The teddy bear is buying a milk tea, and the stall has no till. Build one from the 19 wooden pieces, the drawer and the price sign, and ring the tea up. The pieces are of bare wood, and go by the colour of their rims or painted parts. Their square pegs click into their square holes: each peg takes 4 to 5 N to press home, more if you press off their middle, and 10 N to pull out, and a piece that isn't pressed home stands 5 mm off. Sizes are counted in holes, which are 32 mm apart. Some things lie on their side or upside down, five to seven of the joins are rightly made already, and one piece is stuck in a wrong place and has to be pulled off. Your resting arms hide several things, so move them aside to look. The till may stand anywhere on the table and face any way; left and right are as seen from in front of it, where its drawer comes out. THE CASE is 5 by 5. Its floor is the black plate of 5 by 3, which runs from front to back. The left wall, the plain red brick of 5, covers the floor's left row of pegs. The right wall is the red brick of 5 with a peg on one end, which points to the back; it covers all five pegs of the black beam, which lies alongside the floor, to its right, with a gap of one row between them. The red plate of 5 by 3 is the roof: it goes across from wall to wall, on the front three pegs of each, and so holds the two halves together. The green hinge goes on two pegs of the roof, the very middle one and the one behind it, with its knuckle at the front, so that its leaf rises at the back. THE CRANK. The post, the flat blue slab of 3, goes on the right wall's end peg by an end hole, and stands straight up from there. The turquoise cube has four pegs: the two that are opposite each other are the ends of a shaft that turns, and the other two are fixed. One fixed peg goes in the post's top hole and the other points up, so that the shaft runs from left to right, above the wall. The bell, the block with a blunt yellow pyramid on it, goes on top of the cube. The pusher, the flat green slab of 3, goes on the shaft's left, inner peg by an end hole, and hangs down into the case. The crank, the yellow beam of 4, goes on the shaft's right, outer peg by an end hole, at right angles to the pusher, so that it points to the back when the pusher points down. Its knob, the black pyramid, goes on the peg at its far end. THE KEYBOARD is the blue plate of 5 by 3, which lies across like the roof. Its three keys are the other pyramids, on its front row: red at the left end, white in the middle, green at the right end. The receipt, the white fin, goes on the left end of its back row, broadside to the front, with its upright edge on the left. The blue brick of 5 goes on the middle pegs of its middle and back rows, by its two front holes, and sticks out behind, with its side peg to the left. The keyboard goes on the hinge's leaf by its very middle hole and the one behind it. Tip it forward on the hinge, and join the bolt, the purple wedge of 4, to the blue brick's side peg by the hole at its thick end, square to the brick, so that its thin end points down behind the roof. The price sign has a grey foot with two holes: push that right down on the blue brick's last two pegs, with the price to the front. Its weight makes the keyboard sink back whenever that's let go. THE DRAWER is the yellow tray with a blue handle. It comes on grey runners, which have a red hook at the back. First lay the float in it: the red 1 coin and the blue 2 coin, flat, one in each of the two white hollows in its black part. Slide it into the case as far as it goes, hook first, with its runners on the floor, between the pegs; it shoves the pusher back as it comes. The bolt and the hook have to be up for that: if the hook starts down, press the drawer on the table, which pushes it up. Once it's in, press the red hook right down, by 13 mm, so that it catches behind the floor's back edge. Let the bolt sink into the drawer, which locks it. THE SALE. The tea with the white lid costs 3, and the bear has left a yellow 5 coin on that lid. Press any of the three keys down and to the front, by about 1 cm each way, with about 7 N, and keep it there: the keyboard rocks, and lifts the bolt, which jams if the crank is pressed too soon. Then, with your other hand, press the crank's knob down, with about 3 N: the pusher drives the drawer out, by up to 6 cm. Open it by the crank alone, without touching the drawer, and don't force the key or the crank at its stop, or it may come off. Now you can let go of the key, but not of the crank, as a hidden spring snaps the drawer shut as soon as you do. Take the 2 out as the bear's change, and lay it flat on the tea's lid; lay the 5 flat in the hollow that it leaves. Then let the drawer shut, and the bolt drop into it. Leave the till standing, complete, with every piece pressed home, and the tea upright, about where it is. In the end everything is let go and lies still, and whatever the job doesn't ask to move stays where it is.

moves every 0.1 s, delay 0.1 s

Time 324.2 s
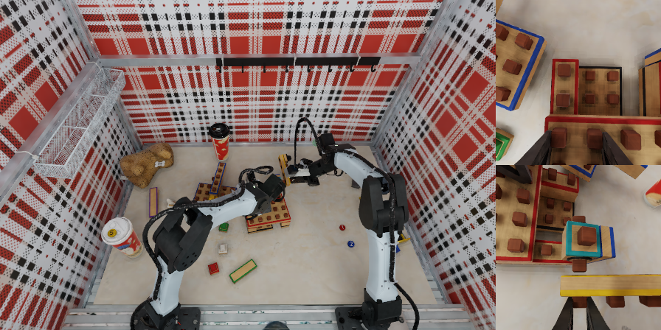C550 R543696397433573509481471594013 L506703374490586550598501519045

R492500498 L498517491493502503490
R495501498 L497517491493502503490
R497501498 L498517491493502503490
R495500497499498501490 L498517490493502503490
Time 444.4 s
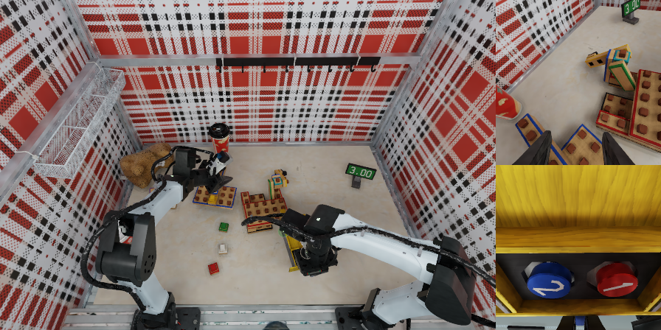C550 R546691305507598481598497522008 L485676390568551552553515416047

R464524486502503504493
R467528489502504504493
R475520493502503504493
R478519495503502504493
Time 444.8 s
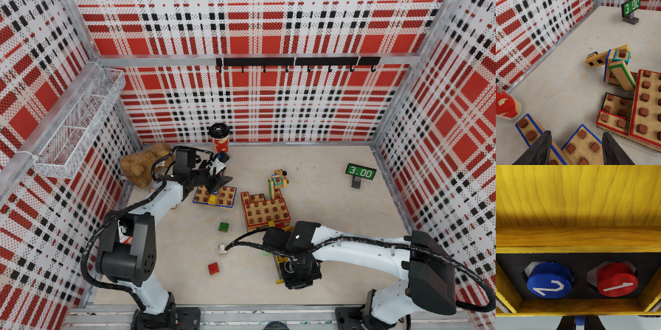C550 R539699300508598480598496520008 L485676390568551552553515416047

R482517496503502505493
R484519495502501504493
R486517496502500503493
R486513497502500504493
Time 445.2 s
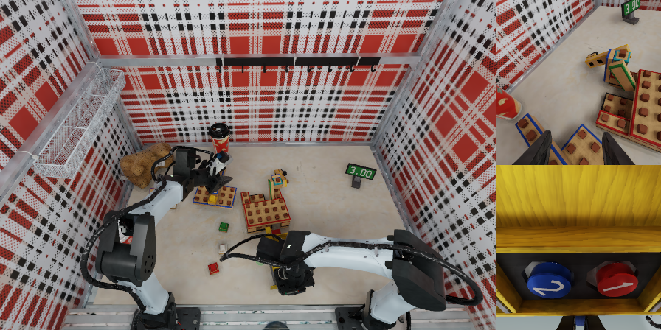C550 R535706298507598480598497518008 L485676390568551552553515416047

R488510499502499504493
R492508500502499504493
R494507501502499503493
R495507500502499503493
